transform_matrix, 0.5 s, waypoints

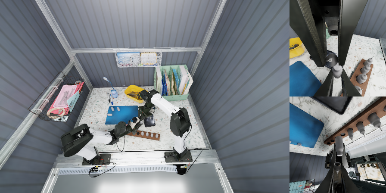R 237 -28 172, -34 46 -82, -82 -57 2, 15. L 228 -26 111, 52 -81 -28, -84 -54 -1, 19. Camera -130 -60 892, 63 -1 -77, -3 -100 -1
right matrix: 0.460 -0.820 -0.340 0.237 -0.676 -0.572 0.465 -0.028 -0.576 0.016 -0.817 0.172; gripper: 0.015
left matrix: 0.142 -0.842 0.521 0.228 -0.241 -0.540 -0.806 -0.026 0.960 -0.011 -0.280 0.111; gripper: 0.019

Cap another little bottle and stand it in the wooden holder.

right matrix: 0.451 -0.830 -0.330 0.234 -0.692 -0.558 0.458 -0.030 -0.564 0.022 -0.825 0.163; gripper: 0.009
left matrix: 0.145 -0.822 0.550 0.235 -0.226 -0.569 -0.791 -0.032 0.963 -0.009 -0.268 0.113; gripper: 0.015
